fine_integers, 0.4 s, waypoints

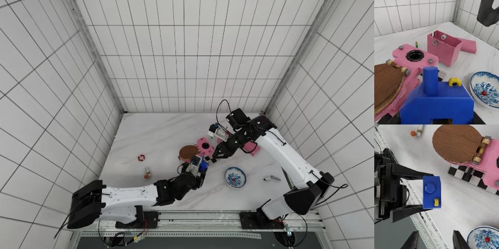R 220 -74 270, -6 57 -82, 71 -55 -44, 39. L 199 -3 183, 76 -55 -34, -56 -82 8, 60. Camera -119 57 882, 64 1 -76, 0 -100 0
22050,-7408,26950,-23420,-10003,-2316,3867,19867,-330,18327,22067,-6108,14968,5976

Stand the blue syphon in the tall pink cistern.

22036,-7412,26948,-23421,-10001,-2307,3942,20254,-2325,19536,20757,-7744,16698,1839
